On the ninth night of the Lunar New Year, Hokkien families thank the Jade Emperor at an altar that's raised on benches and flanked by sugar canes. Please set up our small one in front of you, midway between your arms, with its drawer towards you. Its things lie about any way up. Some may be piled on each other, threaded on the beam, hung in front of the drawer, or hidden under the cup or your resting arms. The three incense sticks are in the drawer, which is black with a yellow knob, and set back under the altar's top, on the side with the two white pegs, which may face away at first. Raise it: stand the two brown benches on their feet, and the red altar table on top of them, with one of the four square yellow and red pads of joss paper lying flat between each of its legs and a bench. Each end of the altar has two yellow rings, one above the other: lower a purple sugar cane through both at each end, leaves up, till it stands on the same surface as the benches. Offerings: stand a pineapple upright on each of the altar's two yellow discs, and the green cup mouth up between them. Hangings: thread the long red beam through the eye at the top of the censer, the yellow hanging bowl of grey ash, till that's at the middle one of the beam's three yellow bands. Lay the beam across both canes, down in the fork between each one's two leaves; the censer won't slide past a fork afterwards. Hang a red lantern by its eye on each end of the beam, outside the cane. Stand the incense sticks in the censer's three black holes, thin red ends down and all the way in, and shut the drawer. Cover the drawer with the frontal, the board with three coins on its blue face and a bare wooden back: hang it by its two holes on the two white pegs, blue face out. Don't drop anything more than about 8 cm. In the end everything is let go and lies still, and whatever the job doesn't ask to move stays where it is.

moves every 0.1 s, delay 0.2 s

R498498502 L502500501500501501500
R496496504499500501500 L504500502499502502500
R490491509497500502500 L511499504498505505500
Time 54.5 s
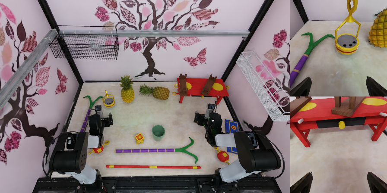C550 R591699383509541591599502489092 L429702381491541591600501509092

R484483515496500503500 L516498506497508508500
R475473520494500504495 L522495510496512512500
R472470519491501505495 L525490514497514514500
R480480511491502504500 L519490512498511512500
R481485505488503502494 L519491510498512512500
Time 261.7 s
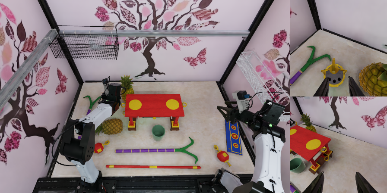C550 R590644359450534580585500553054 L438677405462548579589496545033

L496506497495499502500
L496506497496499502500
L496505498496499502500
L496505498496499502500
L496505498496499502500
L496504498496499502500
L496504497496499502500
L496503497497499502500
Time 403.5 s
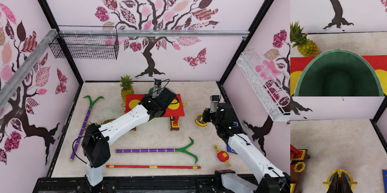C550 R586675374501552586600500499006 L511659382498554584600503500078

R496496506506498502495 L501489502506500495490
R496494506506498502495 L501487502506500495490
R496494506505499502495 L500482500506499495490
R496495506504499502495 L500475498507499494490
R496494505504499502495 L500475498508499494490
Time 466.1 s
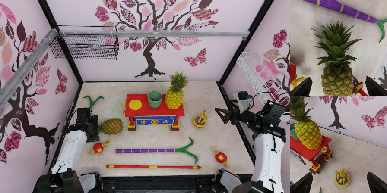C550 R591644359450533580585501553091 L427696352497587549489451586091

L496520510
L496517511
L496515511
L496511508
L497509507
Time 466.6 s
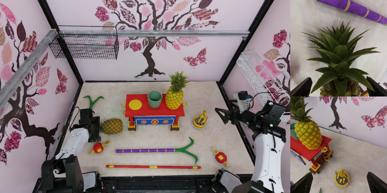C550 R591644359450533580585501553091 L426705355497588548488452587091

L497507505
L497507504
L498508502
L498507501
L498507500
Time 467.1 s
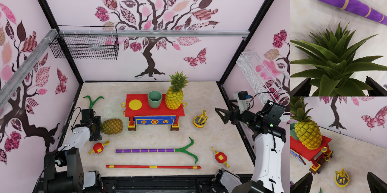C550 R591644359450533580585501553091 L426708358496587549489451586091

L498507501
L498505499
L498503497
L499501496
L499501496
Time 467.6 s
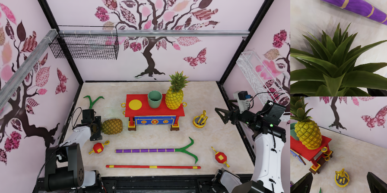C550 R591644359450533580585501553091 L425711360496587550489450586091

L499501496
L499501496
L499501495
L499502495
L499502495
L499502495
L499502495
L499502495
L499501495
L500501496
L500500497
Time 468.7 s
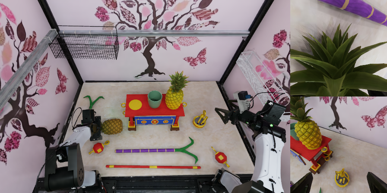C550 R591644359450533580585501553091 L425711360496587550488450586091

L500500497
L500500497
L500500497
L501500497
L501500497
L501500497
L500500497
L500500497
L500500497
L500500498
L501499498
L501499498
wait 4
L500499500500500500460
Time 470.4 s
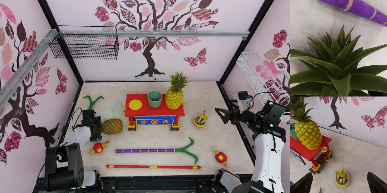C550 R591644359450533580585501553091 L425711359495587548487451586091

L500498500500500500460
L500498501501500500460
L500498501501500500460
L500498501501500500460
L500498501501500500462
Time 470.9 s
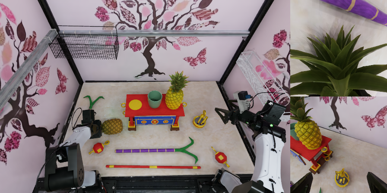C550 R591644359450533580585501553091 L425711359495588548487452587039

L500498501501500500462
L500498501501500500462
L500498502
L500498502
L500498502
L500498502
L500498502
L500498502
L500498502
L501498502
L500498502
L500498502
L500498502
L501498502
L500498502
L500497502
L500496502
L500494502
L500492502
L500491503
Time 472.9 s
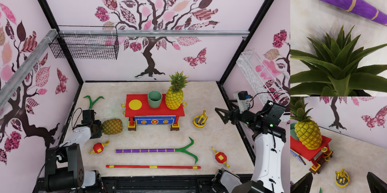C550 R591644359450533580585501553091 L425711358495588548487452587039

L500490504
L500489506
L500487507
L500486508
L499485508
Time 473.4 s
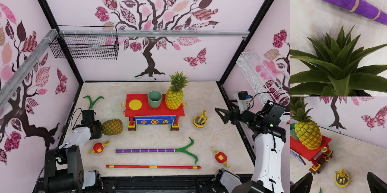C550 R591644359450533580585501553091 L425710357495589546487454588039

L499486507
L499486507
L500486507
L500486507
L500482507
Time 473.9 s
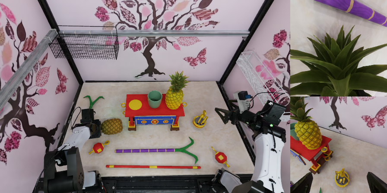C550 R591644359450533580585501553091 L425708357495588547487453587039

L499478507
L499473508503503503490
L498471508503506506490
L498470508503511511490
L499470508503515515490
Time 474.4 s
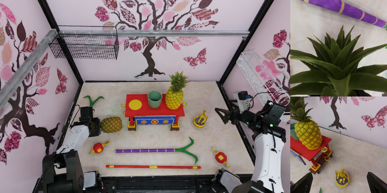C550 R591644359450533580585501553091 L425702358494588548489452587039

L500470509503519518490
L500470510503520519490
L500469511503521520490
L501468511503521521490
L503467512504522521490
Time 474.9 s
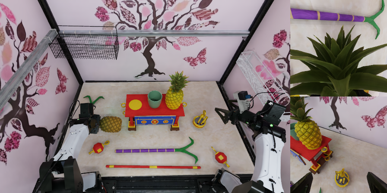C550 R591644359450533580585501553091 L425693360489585552516450585039

L503467512504522521490
L504466512504521521490
L505466513505521521490
L507465513505521521490
L507465513506521522490
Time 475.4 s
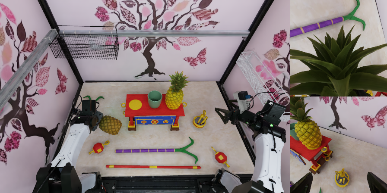C550 R591644359450533580585501553091 L427684362485580558549455575039

L507463514506520522490
L508462514506520522490
L508460514507520522490
L509460514507519522490
L510460513508519523490
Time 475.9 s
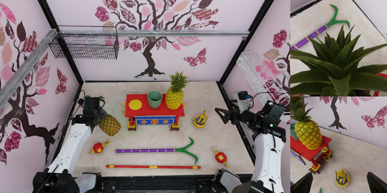C550 R591644359450533580585501553091 L431674365483574565576467557039

L511459514509519523490
L512457515509518523490
L513454517511518523490
L515450518513517523490
L516449518514516523490
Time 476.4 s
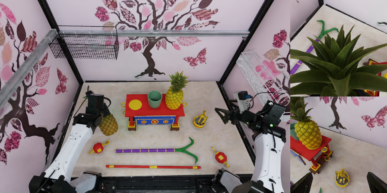C550 R591644359450533580585501553091 L437665368483567573593487534039

L519446518515516523490
L520442518516515522490
L524438519518514522490
L526437519520513521490
L531436520522512520490
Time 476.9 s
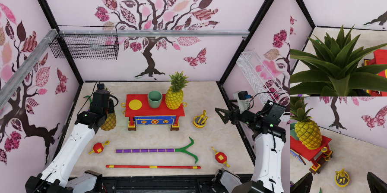C550 R591644359450533580585501553091 L445652371486555583599509511039

L534435521523510518490
L539434522524507512490
L541432523526505507490
L544435522528501497490
L545439521528499488490
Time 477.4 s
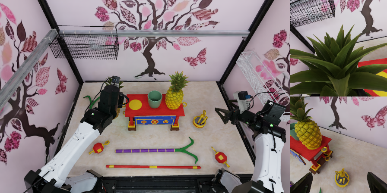C550 R591644359450533580585501553091 L461635377493534594596528497039

L544446518527498481490
L538451515526498477490
L524457510521497479490
L519468508518497480490
L517477507515497482490
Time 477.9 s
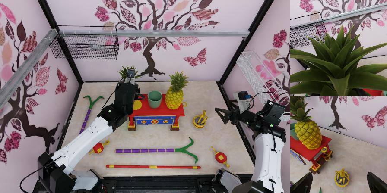C550 R591644359450533580585501553091 L479625382498513599599517500039

L517484506513499484490
L512494505510499488490
L506500504507499492490
L503502503506499494490
L503502503505500495490
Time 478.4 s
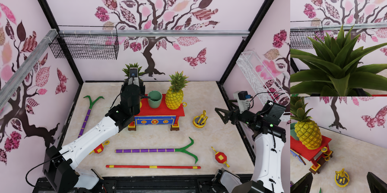C550 R591644359450533580585501553091 L483623383497504600600505503039

L504502503505500495490
L504501502504500495490
L504497502505500495490
L502494502505501496490
L500492501505501497490
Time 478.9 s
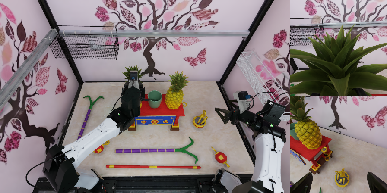C550 R591644359450533580585501553091 L483627383496504600600503503039

L501491501504501497490
L502490500504502497490
L502489500505502497490
L502489500505502497490
L502489500505501497490
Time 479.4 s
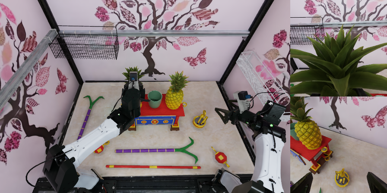C550 R591644359450533580585501553091 L483627383496504600600503503039

L501488500505501497490
L501487500505501497490
L502488500505501497490
L502488500505502497490
L502488500505502497490
L502488500505502497490
L501488500505501497490
L501488500505501497490
L501489500504501497490
L501490500504501498490
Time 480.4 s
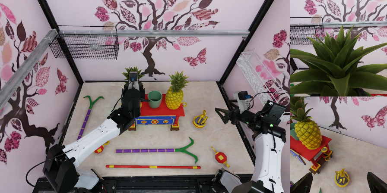C550 R591644359450533580585501553091 L483627383497503600600503503039

L501491500503501498490
L501491500503501498490
L501491500503501498490
L501491500503501498490
L501491500503501498490
L501491500503501498490
L501492500503501498490
L500493500
L500495500
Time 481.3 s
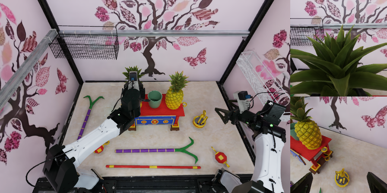C550 R591644359450533580585501553091 L483626383497502600600502503039

L500496500
L499497500
L499497500
L499497500
L499497500
L499497500
L499497500
L499497500
L499498500
L499498500
L499498500
L499501499
L499504499501499500490
L499508499
L498513499
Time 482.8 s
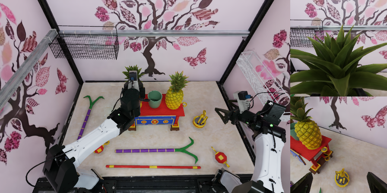C550 R591644359450533580585501553091 L483624383498500600600500502039

L498517498500499502490
L498516498
L498514498
L498511498501498501490
L498509499
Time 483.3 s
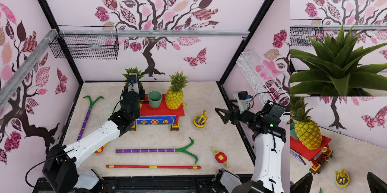C550 R591644359450533580585501553091 L483628383498499600600501502039

L499507499
L500506499
L500507499
L500508499
L500509499
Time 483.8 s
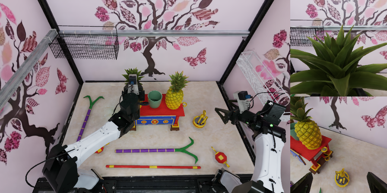C550 R591644359450533580585501553091 L483628383498497600600501502039

L499508500
L499507500
L500505500
L501504500
L501504500
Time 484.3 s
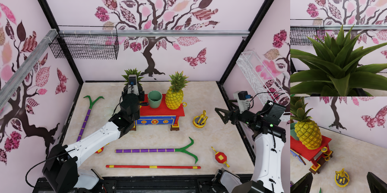C550 R591644359450533580585501553091 L482629383496497600600501504039

L500504500
L500504500
L500504500
L501504500
L501504500
L500504500
L500504500
L501507500
L501509499
L501512499
L502513499
L502510499
L502509500
L502510500
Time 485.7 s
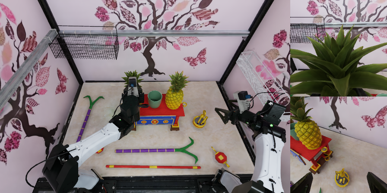C550 R591644359450533580585501553091 L482633382496498600600502504039

L503511500
L503512501
L503511501
L504510501
L504509502
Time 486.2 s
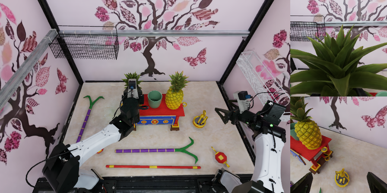C550 R591644359450533580585501553091 L482635382496497600600501504039

L504508502
L504508502
L504509502
L504509502
L504509502
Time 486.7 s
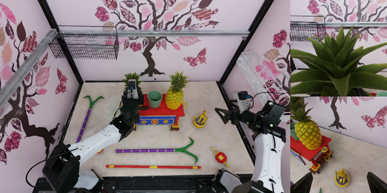C550 R591644359450533580585501553091 L482635382496496600600500504039

L504509502
L504509502
L504509502
L504509502
L503508502
L502507502
L501507501
L501507501
L501507501
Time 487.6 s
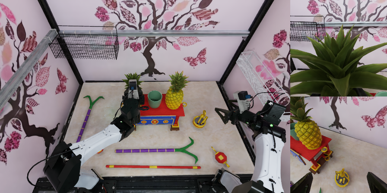C550 R591644359450533580585501553091 L482635382496496600600501504039

L501507501
L501507501
L501507501
L501507501
L501507501
L501507501
L501507501498501501540
L501506501498501501540
L500506501498500501540
L500499500500500500515
L499494499501500499511
L499493499
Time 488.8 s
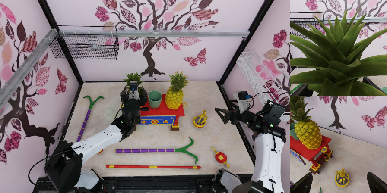C550 R591644359450533580585501553091 L482639382496499600600503504087

L499493499
L499493499
L499493499
L499493495
L500493490
L500493479
L499492469
L496489463
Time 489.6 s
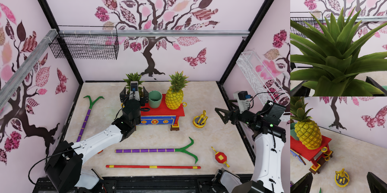C550 R591644359450533580585501553091 L484640381497500600600503503091

L494487462502498498500
L494490464
L494494465500497501500
L497501471497500506500
L498507476495503511500
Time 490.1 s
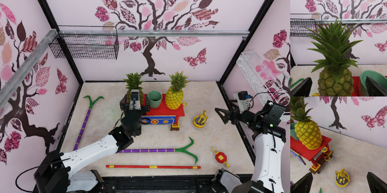C550 R591644359450533580585501553091 L486638366500498600600501500091

L502512480492506516500
L505517480490509520500
L509520482489512522491
L510522483489513523491
L512522484489515522489
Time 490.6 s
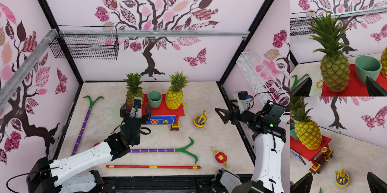C550 R591644359450533580585501553091 L488642357508508599598517491087

L513522484489516522494
L513519483489517521491
L513516483489517519494
L514513483489518517491
L513511483489518516494
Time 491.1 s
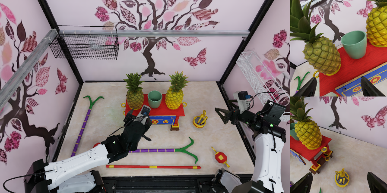C550 R591644359450533580585501553091 L492653353520526595588538471073

L513512483488518516491
L513514482488519516494
L514516482487519516491
L513519481486519516494
L512520482485519515491
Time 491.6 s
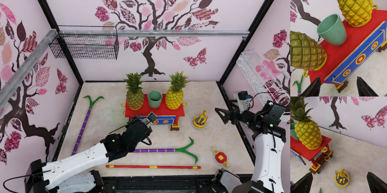C550 R591644359450533580585501553091 L496662346531549582567549445058

L511519482485518514494
L511520482484518513491
L510521483484517513494
L508522484483517512491
L508522484482517511493
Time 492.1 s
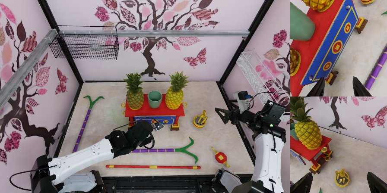C550 R591644359450533580585501553091 L501673340535569564546547425046

L507522484481517510500
L508522483480517509500
L508523482479516508500
L508524481478516508500
L508525481478515507500
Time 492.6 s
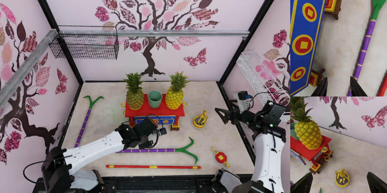C550 R591644359450533580585501553091 L503687335530589535522530407038

L507526481478515505500
L505515486484511502500
L506512488486509500500
L508508491488508499500
L509509493489507499500
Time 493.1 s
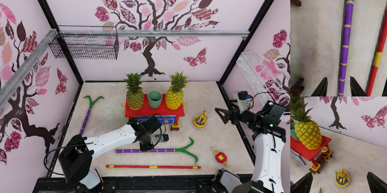C550 R591644359450533580585501553091 L504699329523597508507507400038

L508509495492505499500
L507506496496504498500
L507503499498503497500
L508504500499502496500
L506507499499502497500
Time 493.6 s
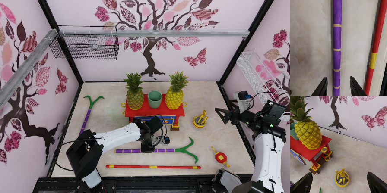C550 R591644359450533580585501553091 L506704327522598499503498400038

L505509498
L505507497
L505505498
L504503499500501499500
L503502498
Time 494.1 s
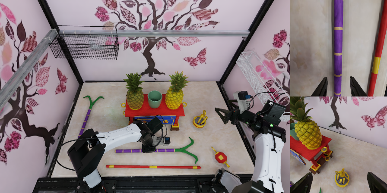C550 R591644359450533580585501553091 L507707328523597499503498400038

L502502498
L501502498
L500501498
L500501498
L500501498
